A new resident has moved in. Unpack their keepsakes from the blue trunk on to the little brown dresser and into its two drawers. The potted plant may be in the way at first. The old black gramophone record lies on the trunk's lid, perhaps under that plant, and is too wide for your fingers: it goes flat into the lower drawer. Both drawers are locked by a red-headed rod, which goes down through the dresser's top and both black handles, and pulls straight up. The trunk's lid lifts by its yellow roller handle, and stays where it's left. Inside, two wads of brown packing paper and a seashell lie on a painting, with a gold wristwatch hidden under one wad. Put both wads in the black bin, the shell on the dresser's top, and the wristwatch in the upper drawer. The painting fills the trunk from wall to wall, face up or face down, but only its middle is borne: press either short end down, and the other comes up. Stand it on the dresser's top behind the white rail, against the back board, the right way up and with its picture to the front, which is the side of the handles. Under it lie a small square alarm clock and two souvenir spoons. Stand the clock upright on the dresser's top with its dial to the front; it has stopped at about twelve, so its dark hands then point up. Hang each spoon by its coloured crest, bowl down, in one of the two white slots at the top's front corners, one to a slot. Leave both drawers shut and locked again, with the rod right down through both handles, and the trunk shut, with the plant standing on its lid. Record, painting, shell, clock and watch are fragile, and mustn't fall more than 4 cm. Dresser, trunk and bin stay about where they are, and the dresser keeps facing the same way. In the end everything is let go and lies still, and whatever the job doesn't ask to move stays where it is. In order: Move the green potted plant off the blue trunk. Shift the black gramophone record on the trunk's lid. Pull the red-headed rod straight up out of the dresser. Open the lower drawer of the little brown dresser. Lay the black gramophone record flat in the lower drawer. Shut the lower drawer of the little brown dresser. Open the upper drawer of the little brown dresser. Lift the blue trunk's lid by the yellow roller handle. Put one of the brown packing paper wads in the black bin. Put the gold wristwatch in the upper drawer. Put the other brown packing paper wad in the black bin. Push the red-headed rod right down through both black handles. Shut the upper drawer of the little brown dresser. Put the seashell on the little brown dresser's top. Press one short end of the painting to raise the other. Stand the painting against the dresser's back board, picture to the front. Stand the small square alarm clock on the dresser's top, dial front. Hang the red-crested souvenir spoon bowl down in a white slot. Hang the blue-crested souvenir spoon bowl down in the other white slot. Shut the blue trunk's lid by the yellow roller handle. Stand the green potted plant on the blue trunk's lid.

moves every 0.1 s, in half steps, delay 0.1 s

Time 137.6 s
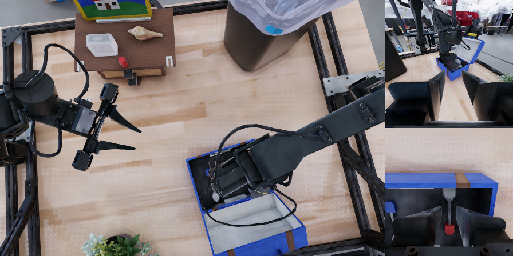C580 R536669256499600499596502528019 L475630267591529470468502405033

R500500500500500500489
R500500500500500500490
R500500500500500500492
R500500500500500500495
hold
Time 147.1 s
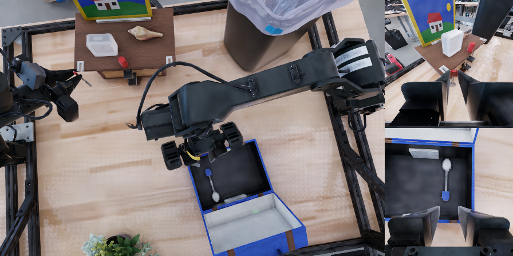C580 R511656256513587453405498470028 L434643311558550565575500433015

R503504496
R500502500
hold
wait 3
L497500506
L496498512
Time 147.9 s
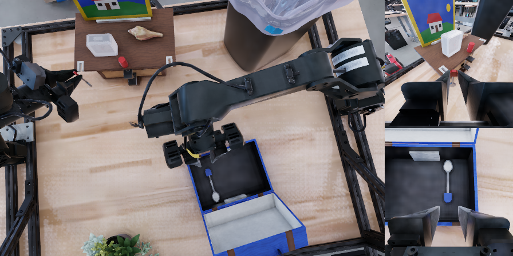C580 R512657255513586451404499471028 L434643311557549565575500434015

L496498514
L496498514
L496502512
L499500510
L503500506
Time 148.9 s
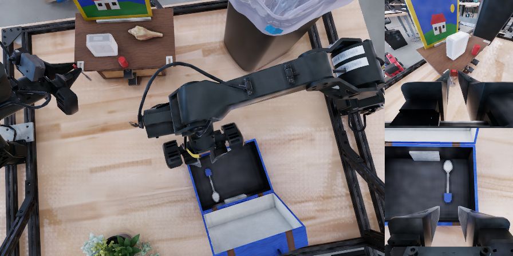C580 R512657255513586451404498471028 L433642315558549565575499434015

L499500508
L497500508
L497500506
hold
hold
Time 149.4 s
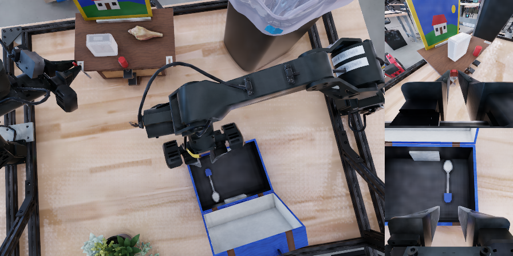C580 R512657255513586451404498471028 L433642316558549565575499433015

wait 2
R503512490 L499504506
R506526483 L498504512
R505532480 L499506510
R503528482498502500500 L499510504
R502528484 L498510502502500502514
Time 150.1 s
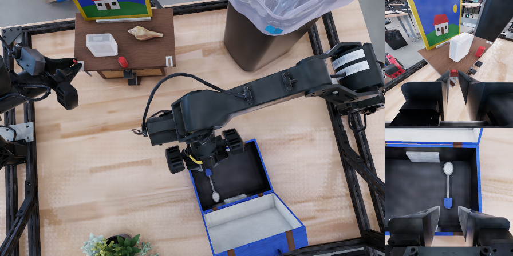C580 R513662252513586451404498471028 L433643318558549565575499434015

R504528486 L500504500502500502513
R504528484 L500502500500500500509
R504526484
R501516492500500498494
R500506498500500498494
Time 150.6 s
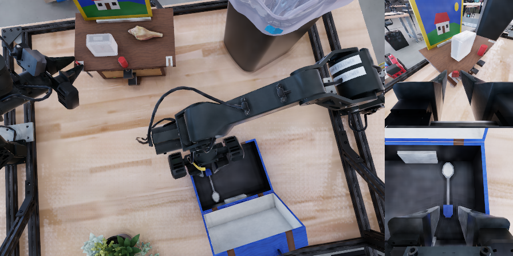C580 R514668248513586451404498472027 L433644319557549566575500434026

R500500500500500500487
R500500500500500500487
R500500500500500500489
R500500500500500500492
R500500500500500500495
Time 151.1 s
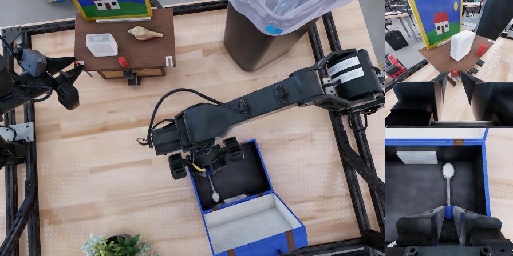C580 R514668249513586451404499472015 L433644318558549565575500434026

R500500500500500500495
R500480500500500500504
R500458502
R500438500
R504434501
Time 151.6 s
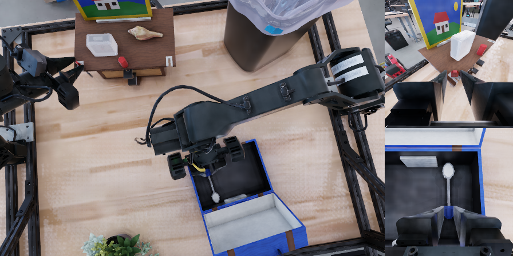C580 R514661249513586451404499472014 L433644318558549565575500434026

R504442501
R502452500
R500474500
R500490500
hold
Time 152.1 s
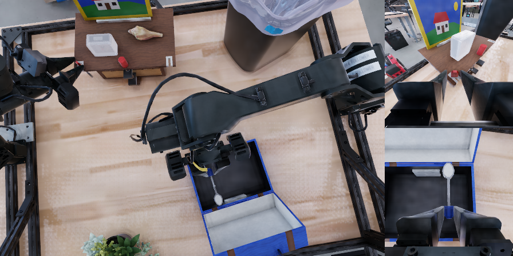C580 R514652249513586451404499472014 L433644318558549565575500434026

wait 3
R505496525511498508500 L491492489
R509490550522498513500 L481484477
R509482582535494525500 L488474472
R511476596544492532500 L502466472499500496500
R508474602547486537500 L527462465497498492510
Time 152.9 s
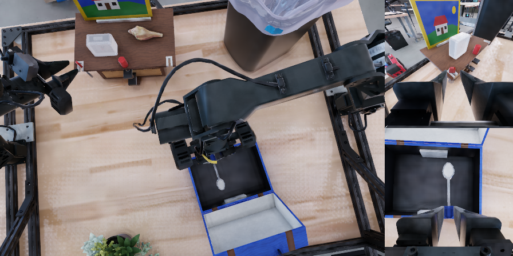C580 R516648263501596471406491466014 L431639313559549565574499433026

R504472602547484537500 L544466460495494489510
R496472596547482537500 L566476449498492486516
R489472591547482539500 L577490440498490484511
R480476586549484541500 L593508430497490481517
R472480581549484539500 L599518427497488477512
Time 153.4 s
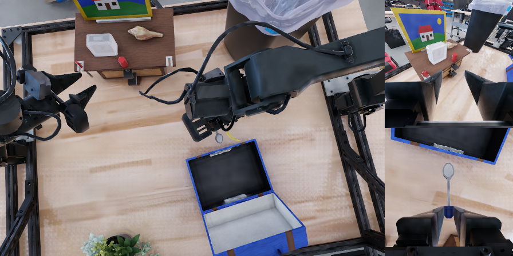C580 R515642286470595508419479445014 L448635300560543567578489438049

R461486577549488537500 L603530430499486478518
R451488574552488536500 L602534434499488478513
R440494570554492532500 L605540444501488476519
R432498565554494530500 L608544449502486474513
R432504555549496523500 L614542462502486470507
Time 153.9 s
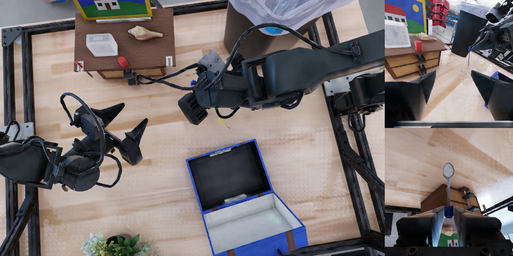C580 R502640304442570541431485429014 L475645284560531574580473446077

R435510547546500519500 L616540476503486466500
R447510531535500513500 L603526502504488468500
R460506523525500508500 L586514518504490470500
R480502511514500504500 L561504527505492477500
R493500505 L542498528504496482500
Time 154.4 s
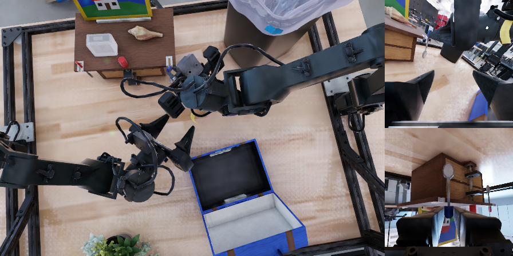C580 R490643312435550557434499425014 L499651284559513580575454453078

L520498517503498492500
L505500507
hold
hold
hold
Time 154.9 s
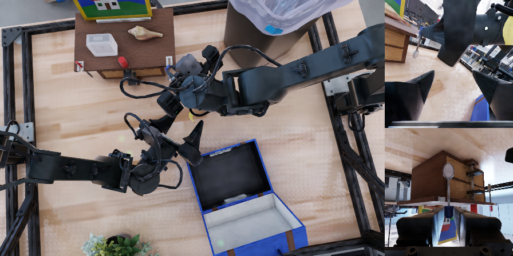C580 R490643312435550557434499425014 L502651286558510581574452452078

R503500508
R507500519
R503498519
R500498512
R499498508
R497498504
